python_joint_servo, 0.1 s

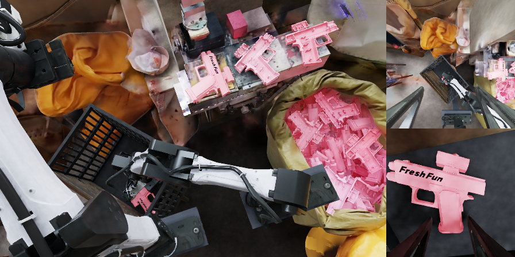R joints 58 193 135 -27 -9 -64, 233 247 -409, -10 16 -98, 85 52 0, 62. L joints 13 94 118 -87 7 12, 344 231 272, 47 0 -88, -1 -100 0, 92. Camera -10 0 694, 34 1 -94, -30 -94 -12
right.servo_j([1.006, 3.373, 2.354, -0.470, -0.161, -1.118])
right.gripper.move(0.062)
left.servo_j([0.232, 1.640, 2.063, -1.519, 0.122, 0.217])
left.gripper.move(0.092)

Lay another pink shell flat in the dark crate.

right.servo_j([1.005, 3.338, 2.354, -0.475, -0.157, -1.119])
